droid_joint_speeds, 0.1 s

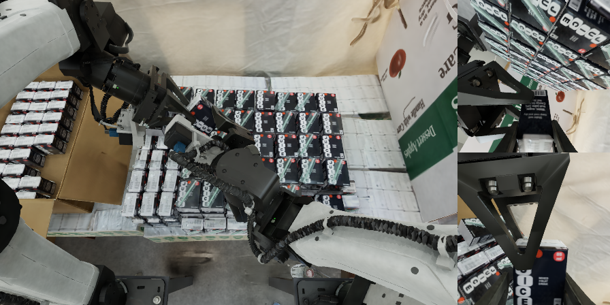R joints 54 86 28 48 29 -34, 300 48 243, 90 42 -15, 42 -67 62, 54. L joints -3 104 86 -77 52 -113, 312 82 254, -9 -78 -62, 90 20 -39, 33. Camera 53 1 631, 43 1 -90, 1 -100 -1

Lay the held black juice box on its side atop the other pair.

[-0.01, 0.00, 0.00, 0.00, -0.02, 0.00, 0.53, 0.00, 0.00, 0.00, 0.00, -0.01, 0.00, 0.70]
